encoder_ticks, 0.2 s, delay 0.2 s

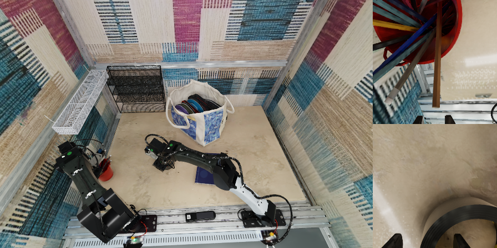R joints 60 145 134 -56 -1 0, 283 203 40, 18 34 -92, 87 -49 -1, 49. L joints 44 74 68 -71 -8 60, 161 496 159, 8 25 -96, -24 -93 -26, 20. Camera -133 66 869, 65 -2 -76, -4 -100 0
2736,3701,3572,1409,2036,2051,49,2549,2885,2819,1241,1962,2728,20

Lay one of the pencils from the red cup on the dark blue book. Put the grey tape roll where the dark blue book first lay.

2735,3709,3548,1422,2034,2051,48,2513,2926,2780,1314,1962,2758,20
